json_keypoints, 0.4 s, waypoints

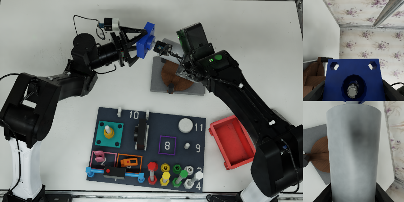R 414 -140 158, 55 4 -84, 79 -36 50, 57. L 477 1 150, 41 -91 -2, 5 0 100, 79. Camera -23 -23 990, 34 0 -94, 1 -100 1
{"right": {"points": [348.1, -144.6, 258.0, 383.6, -126.5, 138.5, 444.0, -154.2, 176.9]}, "left": {"points": [427.0, 110.7, 152.4, 479.4, 1.7, 199.7, 474.1, 1.2, 100.8]}}

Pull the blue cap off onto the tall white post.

{"right": {"points": [348.1, -144.7, 258.0, 399.9, -134.0, 148.8, 427.9, -146.9, 166.6]}, "left": {"points": [436.6, 131.9, 157.4, 485.5, 22.2, 185.8, 483.6, 21.6, 128.3]}}
